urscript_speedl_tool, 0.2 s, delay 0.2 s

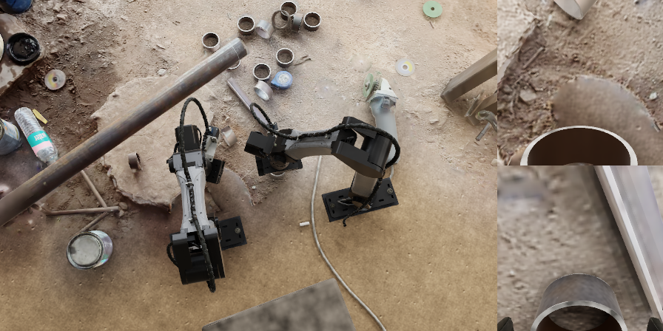R 90 1412 414, -1 99 11, 98 -1 19, 87. L -105 1324 378, 21 95 22, 94 -13 -31, 58. Camera 1445, 0 96 28, 100 0 0

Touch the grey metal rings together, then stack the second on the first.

speedl(in_tool([0.025, 0.073, -0.035, -0.01, -0.01, -0.02]), a=5) # right
rq_move(14) # right
speedl(in_tool([0.045, 0.097, 0.037, 0.03, -0.01, -0.05]), a=5) # left
rq_move(209) # left
